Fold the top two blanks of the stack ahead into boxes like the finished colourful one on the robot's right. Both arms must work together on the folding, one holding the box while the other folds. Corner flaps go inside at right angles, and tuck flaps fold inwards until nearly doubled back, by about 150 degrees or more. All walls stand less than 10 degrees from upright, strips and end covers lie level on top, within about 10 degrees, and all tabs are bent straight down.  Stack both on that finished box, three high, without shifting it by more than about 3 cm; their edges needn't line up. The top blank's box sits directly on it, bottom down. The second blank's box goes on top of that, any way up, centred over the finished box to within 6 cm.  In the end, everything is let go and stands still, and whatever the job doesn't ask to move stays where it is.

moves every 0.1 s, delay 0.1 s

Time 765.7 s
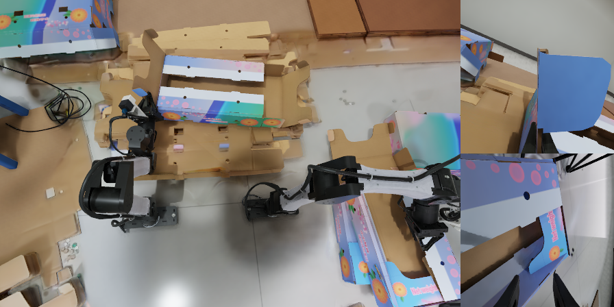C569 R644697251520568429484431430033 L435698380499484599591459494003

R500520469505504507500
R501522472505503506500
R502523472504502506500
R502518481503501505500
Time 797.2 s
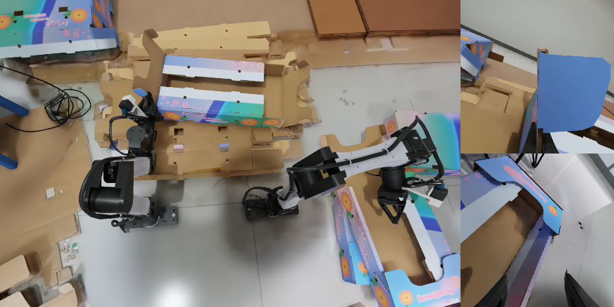C569 R625689273525554419434448446057 L435698380499484599591459494003

R487513533510501486495
R488512529508500489500
R487512529510501488495
R487514532511501488495
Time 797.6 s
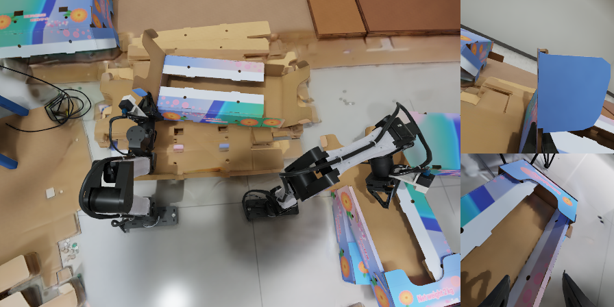C569 R623690284535557426428466439052 L435698380499484599591459494003

R488514527509501491500
R487517527509503492500
R486521530509503492500
R488520526507503494500
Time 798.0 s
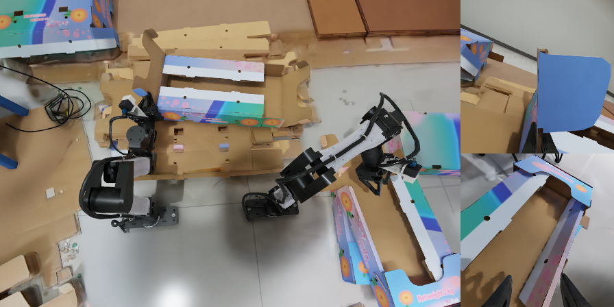C569 R621692294544560434426482435048 L435698380499484599591459494003

R487523525507504495494
R487526527507504496494
R488525523504504498500
R489528524504505498500
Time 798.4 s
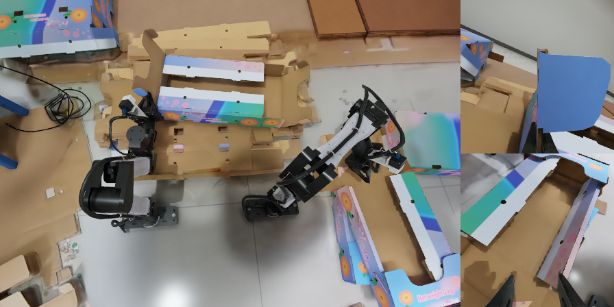C569 R617696304549563440425497434043 L435698380499484599591459494003

R488532527503505499500
R489529522502505500500
R489536517499507503500
R490542514497509505500
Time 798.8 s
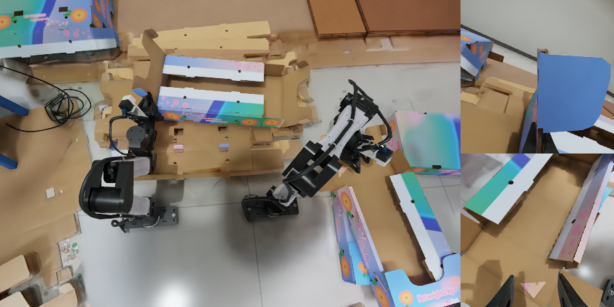C569 R615702313551566444423505436043 L435698380499484599591459494003

R491538509495507506500
R492540499492508510500
R494538492490508512500
R495540489488507514500
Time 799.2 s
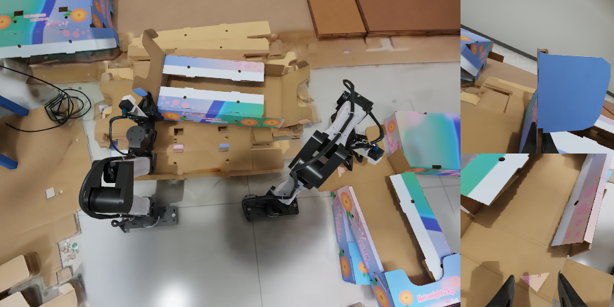C569 R614711317544567440419501441043 L435698380499484599591459494003

R494531489490505512500
R495525488492504507500
R496523488494503504500
R496524487494503503500
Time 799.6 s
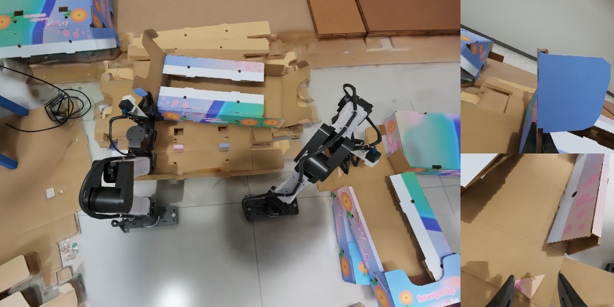C569 R614718316536567435417491445043 L435698380499484599591459494003

R497523487493502503500
R497520488493502503500
R497519488493501503500
R497518488493501503500
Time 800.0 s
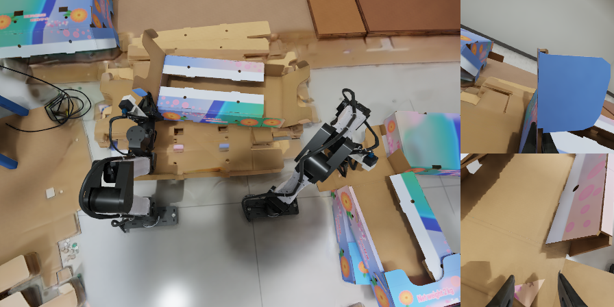C569 R614722314535567434416492447043 L435698380499484599591459494003

R497518488493501503500
R498516489493501502500
R498513489493501503500
R497511490492500503500
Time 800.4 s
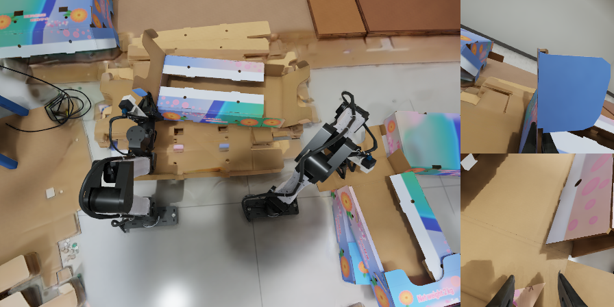C569 R614724314535567434415492447043 L435698380499484599591459494003

R497510490493500503500
R497510491493500503500
R497510492493500503500
R498508494494500502500
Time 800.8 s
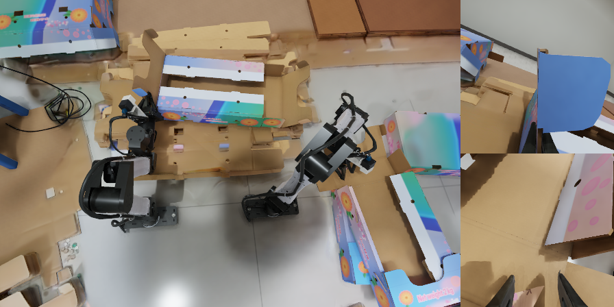C569 R614726313534566433415491448043 L435698380499484599591459494003

R499504496497500501500
R500501498
hold
hold
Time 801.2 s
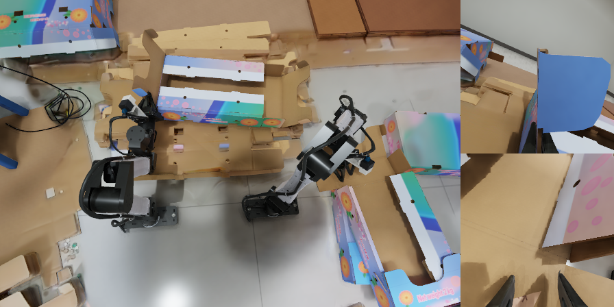C569 R613727311534564431416488448043 L435698380499484599591459494003

hold
R500501496498501500500
R500502493497501500500
R500503491495501500500
R500502490495500500500
R501501493496500500500
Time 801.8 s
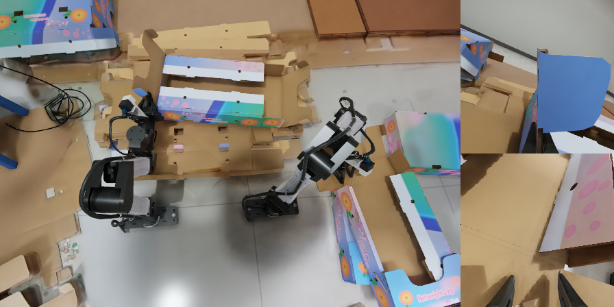C569 R613728309533561428415486449043 L435698380499484599591459494003

R501500497
R502500496
R502500493
R503500490499501499500
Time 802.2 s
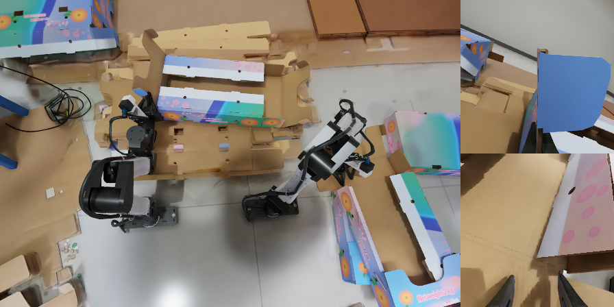C569 R614728307533559427415485450043 L435698380499484599591459494003

R503498489
R503496490
R503495490500499499500
R503493490
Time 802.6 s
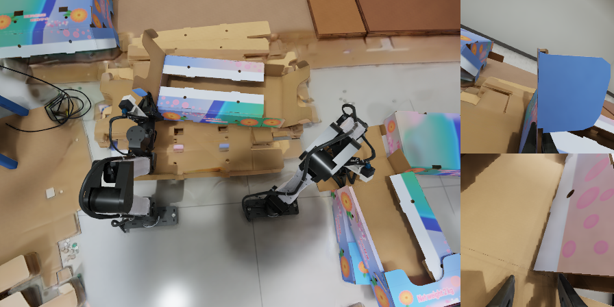C569 R615730304532558425414485452043 L435698380499484599591459494003

R503493489501499498500
R504493490501500496500
R505493492502501495500
R505494493502501494500
